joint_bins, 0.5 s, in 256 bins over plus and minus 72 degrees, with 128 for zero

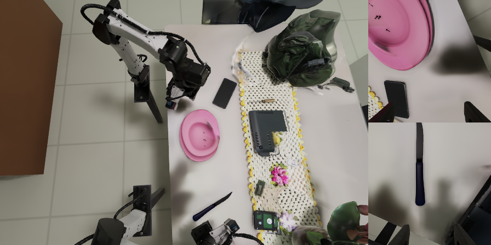R joints -18 84 69 -67 -9 -45, 272 -371 146, 17 11 -98, 47 -88 -1, 50. L joints -31 79 69 -69 5 89, 220 161 164, 11 -18 -98, -85 50 -19, 77. Camera 197 -149 897, 2 25 -97, 100 -6 0

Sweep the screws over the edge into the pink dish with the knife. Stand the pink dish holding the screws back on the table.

128 128 128 128 128 128 137 128 127 127 128 128 128 209
